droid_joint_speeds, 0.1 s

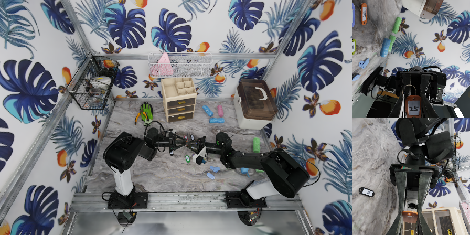R joints 33 84 25 46 -41 -79, 245 -12 169, 25 95 -17, 38 7 92, 21. L joints -26 106 32 70 62 -109, 270 8 157, 4 -100 -5, 39 -3 92, 23. Camera -131 62 892, 62 -1 -79, -1 -100 0

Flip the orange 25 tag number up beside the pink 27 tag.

[0.00, 0.00, 0.00, 0.00, 0.00, 0.00, 0.83, 0.00, 0.00, 0.00, 0.00, 0.00, 0.00, 0.86]
